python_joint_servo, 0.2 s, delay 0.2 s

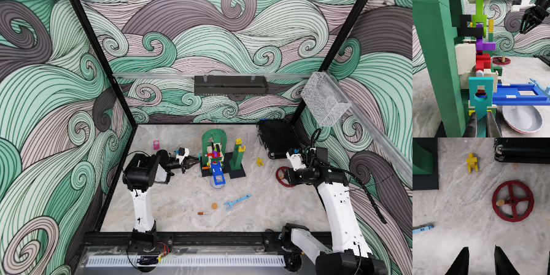R joints -10 59 59 -64 -9 -17, 235 -321 190, 46 6 -88, 14 -99 0, 30. L joints -7 120 42 78 74 1, 362 101 119, 17 -99 0, -99 -17 -1, 11. Camera -126 57 887, 64 0 -76, 0 -100 0
right.servo_j([-0.180, 1.034, 1.035, -1.120, -0.150, -0.288])
right.gripper.move(0.030)
left.servo_j([-0.116, 2.102, 0.733, 1.359, 1.289, 0.011])
left.gripper.move(0.011)

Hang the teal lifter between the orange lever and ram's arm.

right.gripper.move(0.031)
left.servo_j([-0.116, 2.101, 0.732, 1.350, 1.277, 0.010])
left.gripper.move(0.000)
